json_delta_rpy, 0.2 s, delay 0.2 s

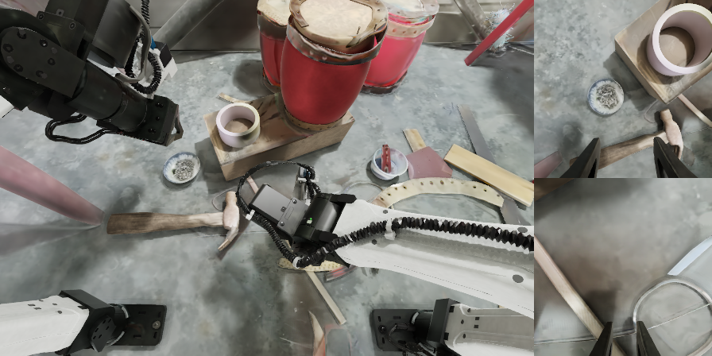R 215 -58 42, 43 -1 -90, -12 -99 -4, 21. L 322 191 225, 39 -10 -92, -26 -96 -1, 48. Camera 55 0 562, 45 1 -89, 2 -100 -1

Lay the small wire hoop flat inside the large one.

{"right": {"position": {"x": -0.2, "y": 0.2, "z": -0.2}, "rotation": {"roll": 0.0, "pitch": -0.1, "yaw": 0.2}, "grip": 0.21}}
